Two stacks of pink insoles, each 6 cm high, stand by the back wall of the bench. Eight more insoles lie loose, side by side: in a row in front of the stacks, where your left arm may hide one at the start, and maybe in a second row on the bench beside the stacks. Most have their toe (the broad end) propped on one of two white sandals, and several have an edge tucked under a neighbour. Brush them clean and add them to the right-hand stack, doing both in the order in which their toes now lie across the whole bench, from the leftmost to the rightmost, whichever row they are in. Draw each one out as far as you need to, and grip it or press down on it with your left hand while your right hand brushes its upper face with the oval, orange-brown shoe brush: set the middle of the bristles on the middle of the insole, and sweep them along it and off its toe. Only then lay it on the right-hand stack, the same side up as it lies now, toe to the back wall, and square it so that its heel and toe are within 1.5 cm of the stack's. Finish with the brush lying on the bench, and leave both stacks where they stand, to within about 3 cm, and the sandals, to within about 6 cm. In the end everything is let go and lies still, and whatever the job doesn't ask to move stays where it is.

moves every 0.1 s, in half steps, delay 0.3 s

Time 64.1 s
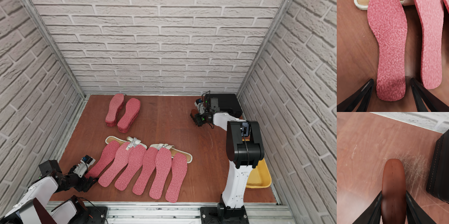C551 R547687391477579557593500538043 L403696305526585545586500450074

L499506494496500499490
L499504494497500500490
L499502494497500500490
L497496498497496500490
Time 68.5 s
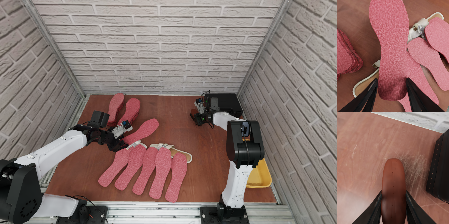C551 R547687391477579557593500538043 L446672342544585529555500417056

L558508569508514503490
L558510569506514505490
L558510566505516504490
L559516561502518504490
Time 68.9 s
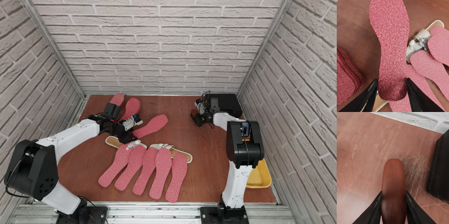C551 R547687391477579557593500538043 L456672352547584527549501413056

L556520555501518506490
L556534549498522506490
L557544545498524506490
L547566534497518508490
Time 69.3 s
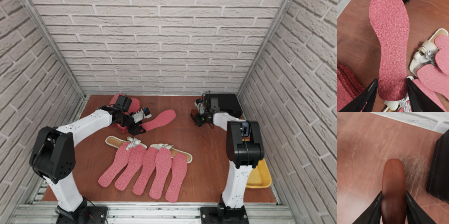C551 R547687391477579557593500538043 L466671364549584525542503409056

L537582524495514509490
L523594510494508511490
L514598508496506512490
L505584509501504508490
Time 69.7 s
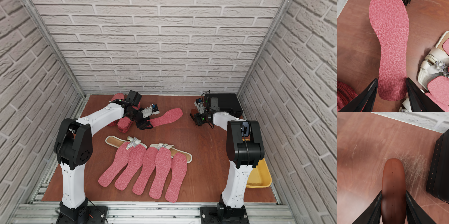C551 R547687391477579557593500538043 L476678373549585520534503406056

L500568513505502507490
R480482500 L499552514508502503490
R460464499 L495550509506502505490
R442454495 L495546506503502505490
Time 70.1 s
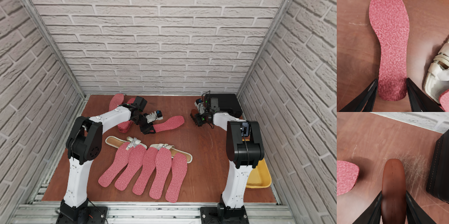C551 R547687391477579557593500538043 L478689372547587515532500405056

R428450492 L493542502502502507490
R426464485 L493536499502502507490
R430484478 L493534499502502507490
R433500475500508497490 L493534499502502507490
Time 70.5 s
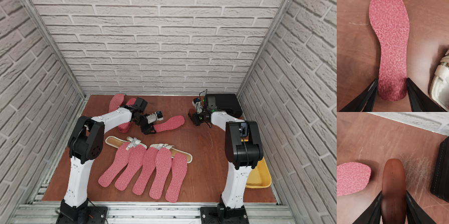C551 R540682390475579556592501539043 L479691373547587517532501405056

R435508469498508496490 L493534499502502507490
R436512468498508496490 L494530498
R437510471500508497490 L496520499
R437506473501508498490 L500508500
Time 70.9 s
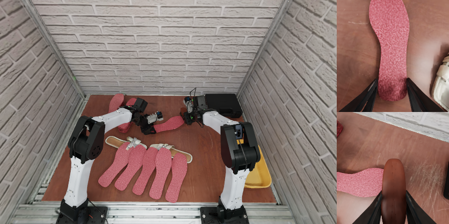C551 R528680387474578557591501540043 L478692374547587517531502405056

R436504475504508498490
R436508475504508498490
R439512477504508498490
R463512486502510497490
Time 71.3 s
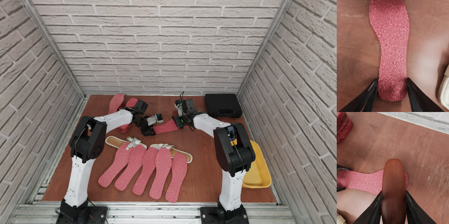C551 R513681381474580555591501541043 L478695374545588517531503405056

R476524489502510497490
R483534492501510496490
R483540492501508496490
R481548488499506494490
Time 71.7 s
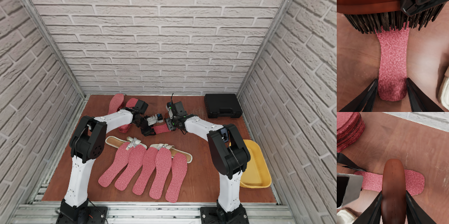C551 R504681378474579556591501541043 L478695374545588518531504405056

R490550490498506493490
R499556492498506493490
R501556493498504493490
R498556493498504493490
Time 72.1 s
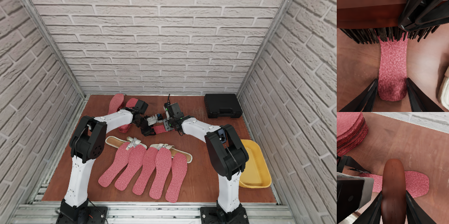C551 R500681377474577558592501540043 L478695374544588518531504405056

R499552494498504493490
R504552495498504493490
R507554495498504493490
R507554495498504493490
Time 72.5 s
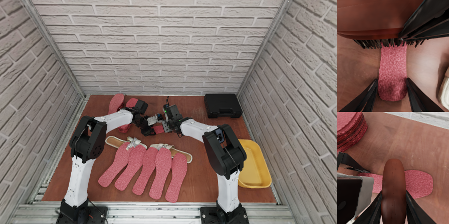C551 R499684376474578558592501539043 L478695374544588518531504405056

R508552493498504493490
R508546493498504493490
R507540495498504493490
R507538495498504493490
